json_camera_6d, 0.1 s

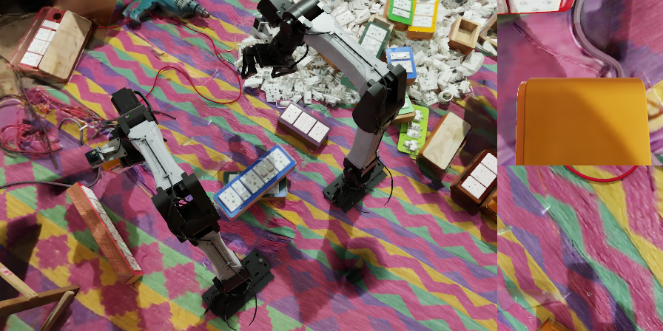R 29 -244 980, -44 36 82, 85 -14 51, 94. L -350 -19 998, -56 39 73, -48 -87 10, 42. Camera 1073, 0 -31 -95
{"right": {"position": [0.029, -0.244, 0.980], "rotation": [-0.296, -0.922, 0.248, 0.850, -0.136, 0.508], "gripper": 0.094}, "left": {"position": [-0.350, -0.019, 0.998], "rotation": [-0.671, 0.295, -0.680, -0.481, -0.872, 0.096], "gripper": 0.042}}

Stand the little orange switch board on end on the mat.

{"right": {"position": [0.029, -0.243, 0.983], "rotation": [-0.295, -0.921, 0.255, 0.853, -0.134, 0.504], "gripper": 0.094}, "left": {"position": [-0.338, 0.016, 0.993], "rotation": [-0.685, 0.188, -0.704, -0.501, -0.824, 0.266], "gripper": 0.000}}
